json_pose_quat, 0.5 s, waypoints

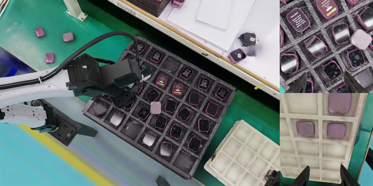R 248 -456 89, 6 -3 -100, -100 5 -7, 50. L 245 92 157, 27 -22 -94, -45 -89 7, 60. Camera 118 -42 825, 21 14 -97, 56 -83 0
{"right": {"position": [0.248, -0.456, 0.089], "rotation": [0.012, -0.689, 0.724, -0.033], "gripper": 0.050}, "left": {"position": [0.245, 0.092, 0.157], "rotation": [0.075, 0.959, -0.222, 0.160], "gripper": 0.060}}

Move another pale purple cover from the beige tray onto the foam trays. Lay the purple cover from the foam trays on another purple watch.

{"right": {"position": [0.230, -0.497, 0.041], "rotation": [0.006, -0.678, 0.735, -0.020], "gripper": 0.049}, "left": {"position": [0.262, 0.013, 0.167], "rotation": [-0.025, 0.971, 0.162, 0.171], "gripper": 0.059}}
